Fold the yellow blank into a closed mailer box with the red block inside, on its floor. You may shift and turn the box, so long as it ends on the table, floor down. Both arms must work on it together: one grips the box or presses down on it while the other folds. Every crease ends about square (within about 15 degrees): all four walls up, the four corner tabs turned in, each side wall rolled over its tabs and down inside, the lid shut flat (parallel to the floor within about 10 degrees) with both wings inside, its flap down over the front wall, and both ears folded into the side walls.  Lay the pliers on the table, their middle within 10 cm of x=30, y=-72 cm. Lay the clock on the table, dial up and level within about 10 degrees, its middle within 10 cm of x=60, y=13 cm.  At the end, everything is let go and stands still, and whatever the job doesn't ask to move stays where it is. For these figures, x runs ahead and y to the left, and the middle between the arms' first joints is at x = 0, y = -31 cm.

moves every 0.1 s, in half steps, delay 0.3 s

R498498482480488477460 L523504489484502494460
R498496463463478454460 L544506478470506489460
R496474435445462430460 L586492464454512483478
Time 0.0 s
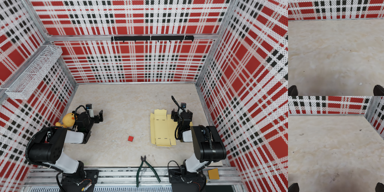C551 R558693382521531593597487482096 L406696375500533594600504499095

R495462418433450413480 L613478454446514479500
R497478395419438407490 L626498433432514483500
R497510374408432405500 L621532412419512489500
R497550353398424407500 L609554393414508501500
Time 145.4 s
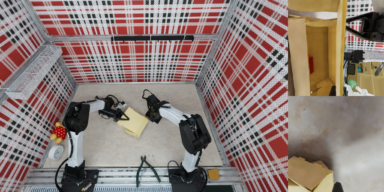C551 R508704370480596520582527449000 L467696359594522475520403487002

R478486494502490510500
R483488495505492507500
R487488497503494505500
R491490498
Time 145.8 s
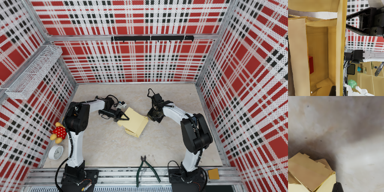C551 R504703369471594518582534454000 L467696359594522475520403487002

R499490499
R501492501
R501492501
R501494501
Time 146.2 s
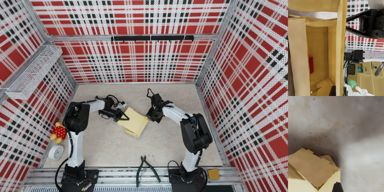C551 R502703369469593517582536456000 L467696359594522475520403487002

hold
hold
hold
hold
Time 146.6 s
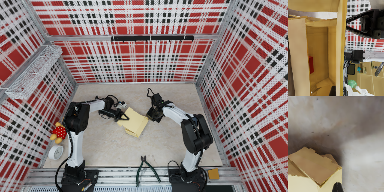C551 R502702369468593518582537457000 L467696359594522475520403487002

R498502506
R492504509
R491506510 L504496501
R492508509 L507492501503498500498
R495512509 L510492501
R498516509 L513490498506498500498
R500520506 L515490498507500501498
R503524503 L520490496509500502498
R506528500 L522492493509500502498
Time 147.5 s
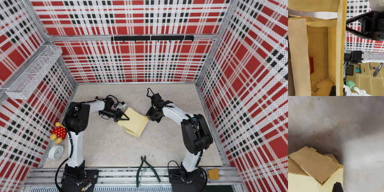C551 R501701369468593519582537457000 L467697359595520476518402489002

R508532497 L524492492509500502498
R508530497 L522494493506500502498
R508530497 L522496496507500504498
R507528498 L522496496509500502498
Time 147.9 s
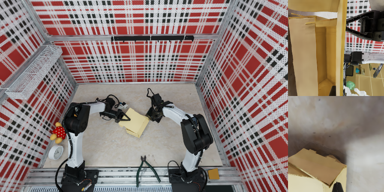C551 R501702369468593519582537457000 L469697358595520476518402489002

R508526500 L522498493509500502498
R509524502 L522500493507500504498
R507524504 L521502492506500502498
R506518505 L517500493506500502498
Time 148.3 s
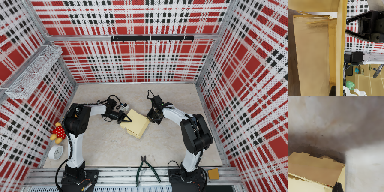C551 R502705367468593518583536457000 L472699356595520475518402490002

R504518504 L514496494506500502498
R504514504 L512494495506500505498
R504514504 L511494494506500505498
R503512503 L510494495506500505498
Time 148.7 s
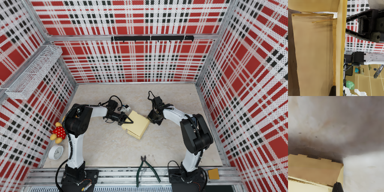C551 R503707367469593518583536457000 L474700355595520475518402491002

R503510503 L508494494506500505498
R503510503 L510494495506502505498
R503510503 L508494494506502505498
R500508503 L507496495504502504498
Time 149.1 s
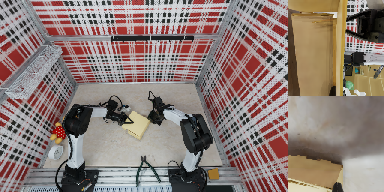C551 R504708367469593518583536457000 L474700355595520475518402491002

R497508503 L504496498
R497506503
R497506503
R499506501
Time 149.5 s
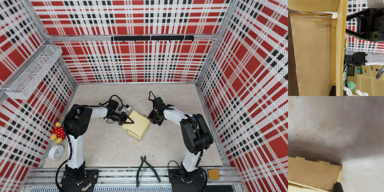C551 R504708367469593518583536457000 L475700354594522476520403489002

R499504501
hold
hold
hold
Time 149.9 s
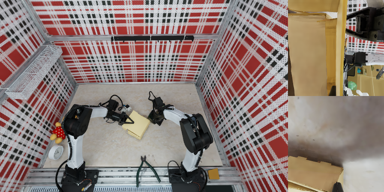C551 R504708367468593518583537457000 L475700354594523475520403488002

hold
hold
R510488498504504493500 L500500500
R520476499509508487500 L497498500
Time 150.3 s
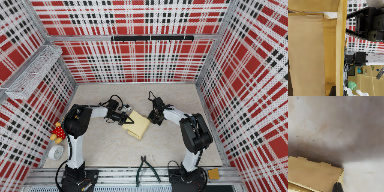C551 R504709367468593518583537457000 L475700354594523475520403488002

R525470496511514472500 L496500502
R529464494512518462500 L495500503
R512460495515518459500 L495500506
R499456504517516459500 L495500506
R498468506512512471500 L493502507
R500486503506508481500 L493502507
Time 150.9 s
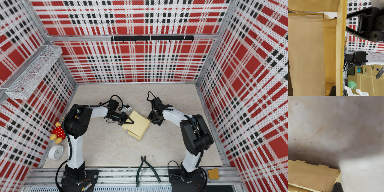C551 R505707367481595523585528456000 L475700354594523474521403489002

R511500499499508486500 L495502509
R517504496498508487500 L495502509
R515498498498506490500 L496502507
R513492501501506493500 L498502506
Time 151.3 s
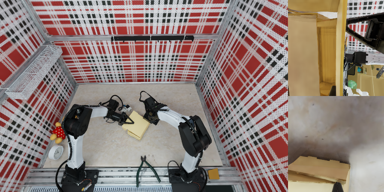C551 R502704367489595528587523456000 L475699354594523474521403489002

R511492502501506493500 L498502506
R510492501501506493500 L498502506
R510492501501504493500 L499502504
R508496500 L497500503
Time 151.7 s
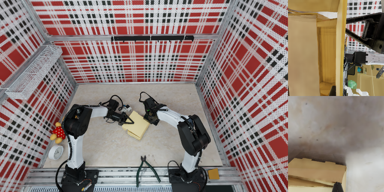C551 R503705367490596527587521455000 L475700354594523474521403489002

R506498500
hold
hold
hold
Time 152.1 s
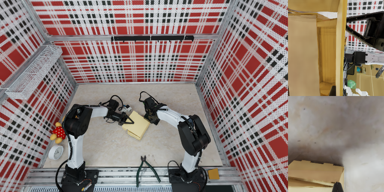C551 R504704367494596527587519453000 L475700354594522474520403489002

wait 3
R496502502
R493504502
R493508502
R494512500
R497514497
R498516493497500500500
R501518490
R503520487494500498500
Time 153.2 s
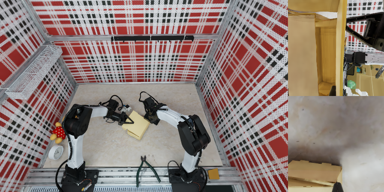C551 R504704368494596527586519453000 L475700354594522474520403489002

R503520487494500498500
R503520487494500498500
R503520487494500498500
R503520487494498498500
R503520487494498498500
R502518489
R500512492
R498504496
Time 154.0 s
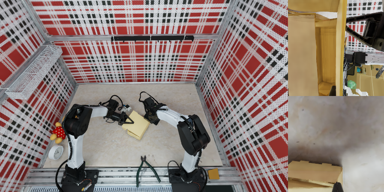C551 R504706367495596527586518453000 L475700354594522474520403489002

hold
hold
hold
hold
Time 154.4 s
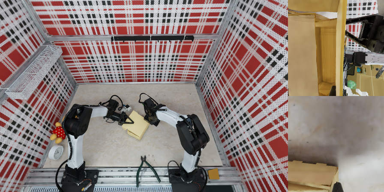C551 R505707366496597525587516453000 L475700354594522474520403489002

R500484503504500504500
R502472507509500505500
R495470512509500505500
R487466521509500505500
R486474519509500505500
R488482519507500504500
R492492512504500504500
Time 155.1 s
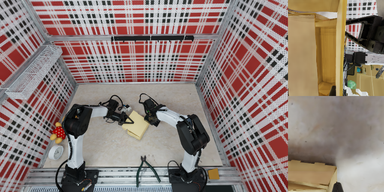C551 R505707366496597525587516453000 L475700354594522474520403489002

R494494510
R494498510
R495500506
R496500504
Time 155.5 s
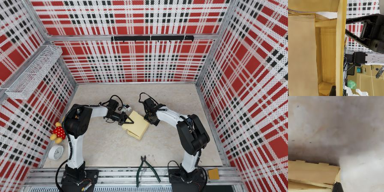C551 R504706367495596526587518453000 L475700354594522474520403489002

R497502503
R497500503
R496498504
R497498503
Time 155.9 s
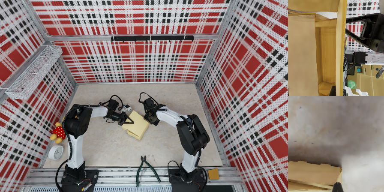C551 R504706367494596527586519453000 L475700354594522474520403489002

R497498503
R497498503
R497500503
R499498504
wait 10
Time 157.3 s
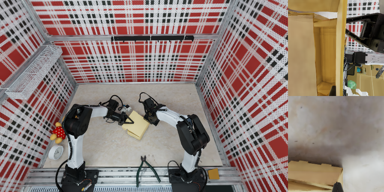C551 R504706367493596527586519453000 L475700354594522474520403489002

hold
R503488500
R506478500
R503472500500500497500
R500468500498500493500
R496476504497500492500
R496490504495502488500
R502516494492502488500
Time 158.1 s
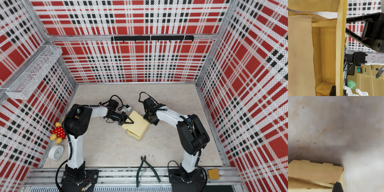C551 R503704369493596528586520454000 L475700354594522474520403489002

R509528487492502488500
R517524483494502489500
R519522485495502490500
R519522485495502490500
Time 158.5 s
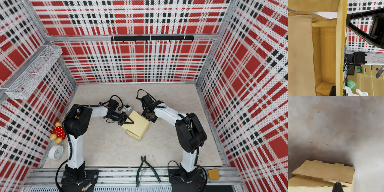C551 R500703371494596527587519454000 L475700354594522474520403489002

R518522486497502492500
R516518488497502492500
R515514489497504492500
R515512489497504492500
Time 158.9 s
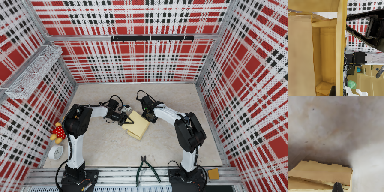C551 R500705370494596526587518454000 L475700354594522474520403489002

R514510491498502493500
R514510491498502493500
R514510491498502493500
R514510491498502493500
R512508489497502495500
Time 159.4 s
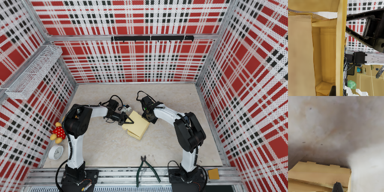C551 R501705370495596526587517454000 L475700354594522474520403489002

R512508487494502495500
R506508487496500496500
R508508485494500498500
R508508485494500498500
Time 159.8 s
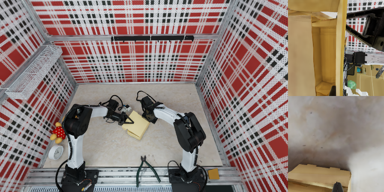C551 R501705371496596528587517453000 L475700354594522474520403489002

R506508487494500498500
R506508487493500496500
R506506487493500496500
R509508481490500496500
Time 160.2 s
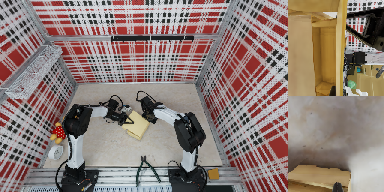C551 R501705371497596529587517453000 L475700354594522474520403489002

R510510477487498494500
R511512472484498494500
R514512469481498491500
R515516468481498491500
R514518469481498491500
R510516474483498493500
R510516477484498494500
